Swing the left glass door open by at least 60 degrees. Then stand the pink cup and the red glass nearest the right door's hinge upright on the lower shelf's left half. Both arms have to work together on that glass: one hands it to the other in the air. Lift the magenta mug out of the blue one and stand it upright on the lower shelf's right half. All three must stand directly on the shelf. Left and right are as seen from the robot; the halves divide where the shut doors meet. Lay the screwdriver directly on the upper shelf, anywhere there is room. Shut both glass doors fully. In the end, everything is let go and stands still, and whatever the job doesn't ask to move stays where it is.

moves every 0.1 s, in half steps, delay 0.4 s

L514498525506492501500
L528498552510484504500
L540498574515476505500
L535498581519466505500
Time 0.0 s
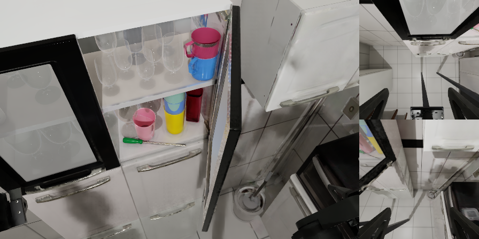C551 R606664330470556577593500536094 L402643302483588544595502532094

L512498561517464505500
L509498563519462505493
L513498567523460508493
L517498564521466508500
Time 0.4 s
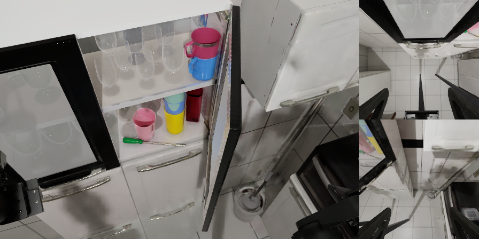C551 R606664330470556577593500536094 L409643309482587546594501533094

L520500569523464508494
L520500571525460508494
L523500565525462508500
R480504500497492491484 L527504568527460509493
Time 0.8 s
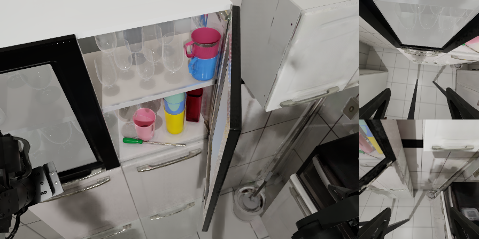C551 R606664330470556577593500536094 L414643317476584549590501544088

R461508501495484483484 L527504568531458509493
R449510501494480477491 L527504564531460509500
R439502499493476468484 L529508564533460510493
R438500495494474464484 L529508564535458510493
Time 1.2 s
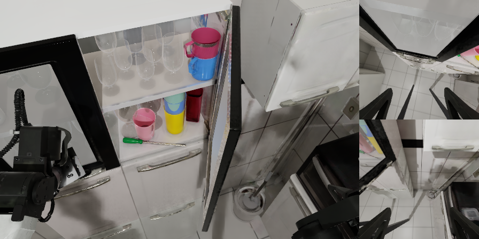C551 R606664330470556577593500536094 L422645327468579552585499553082

R444500494494476466492 L528508558533460510500
R443504492494474466484 L532510558534460512493
R441508490492472464484 L534504561540460513493
R447508491493474468491 L529494554541464511500
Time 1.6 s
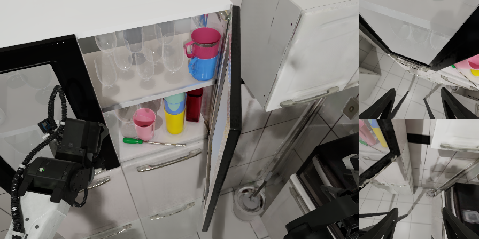C551 R600666331467560573590497543071 L429648336458572555577496564072

R445506488494474466484 L528490558545464512500
R442508486492472466484 L528492560547462512500
R450508485493476470492 L524490551543466512500
R446508482493472468484 L523502553542466514500
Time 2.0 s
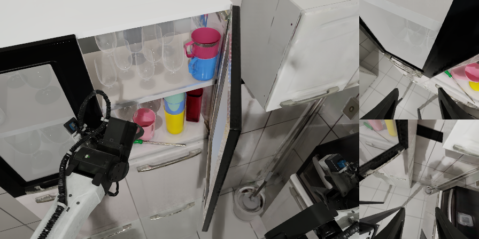C551 R590667330468568565582485556048 L439656346446564555566492575062

R445512480494470466484 L519504556546466514500
R452512483495474473491 L510496548540470513500
R451510479495474469488 L500506549540468513500
R448514475494470466489 L489506553540464515500
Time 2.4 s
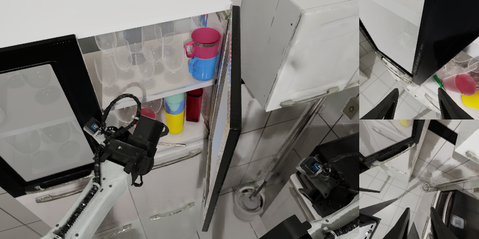C551 R581668328470575559571477567029 L445660354436553556556483581062

R435518466492464462490 L472504546534460514500
R436518462493462458500 L455508527522460514500
R441520457493462460500 L438506503510462514500
R443522455492464462500 L426502491502462514500
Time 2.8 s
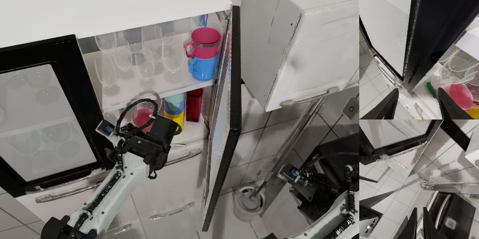C551 R573669326472580553560471575010 L448665361428543555548474584062

R448522450492464464500 L435502478498468514500
R447524446490464464500 L445508468493472515500
R454522447489468470500 L470506442489484516500
R458522450488474474500 L488498431489492516500
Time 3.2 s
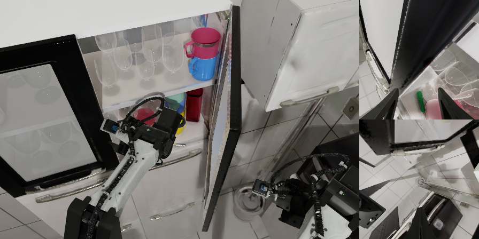C551 R560671321477586546533463587000 L446669371419535547532459585062

R470516460489484482500 L496492418489500516500
R473514469490492486500 L503468413498504512500
R480508476492500490500 L500454409503506509500
R479504482493504493500 L500454417507506505500
